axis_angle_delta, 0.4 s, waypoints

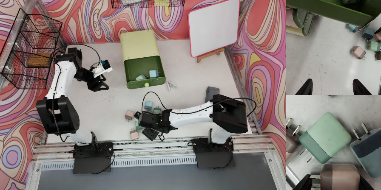R 94 12 18, 19 27 -94, 81 -59 -1, 61. L 287 225 188, 9 -60 -80, -94 -32 14, 58. Camera -188 39 933, 47 0 -88, -4 -100 -2

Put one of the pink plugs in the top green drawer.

right position: 1.7 -1.1 9.9; rotation: -0.09 -0.35 -0.93 5.2; gripper: 4.5
left position: 0.0 0.0 0.0; gripper: 5.8
